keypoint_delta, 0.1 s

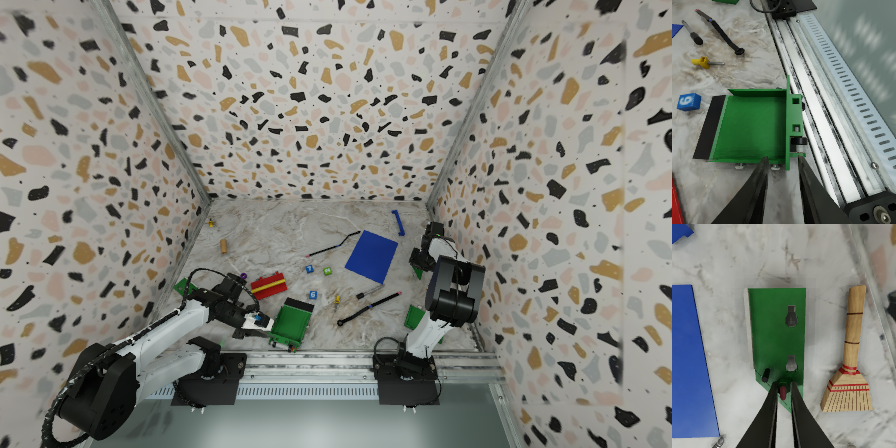R 366 824 480, 11 97 23, 90 0 -44, 13. L -194 811 224, 71 68 -16, -25 3 -97, 31. Camera 872, 3 76 64, 100 -4 0

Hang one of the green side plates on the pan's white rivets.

R500500500512500494488500506 L486488501491507493495508501
